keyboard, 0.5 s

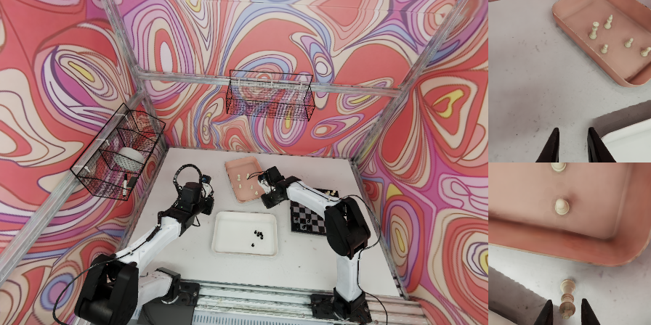R 135 829 470, -16 95 28, 87 1 50, 23. L -133 748 440, 24 66 71, 95 0 -32, 22. Camera 882, 2 76 65, 100 -3 0

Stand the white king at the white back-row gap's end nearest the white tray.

R> f7
